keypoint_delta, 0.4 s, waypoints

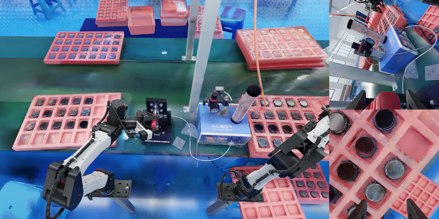R 667 802 391, 31 93 20, 61 -3 -79, 53. L -37 744 429, 96 24 13, -14 84 -52, 54. Camera 978, 0 83 56, 100 0 0

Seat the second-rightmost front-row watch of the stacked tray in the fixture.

R552541516481509481471511485 L501527502496504510499509499
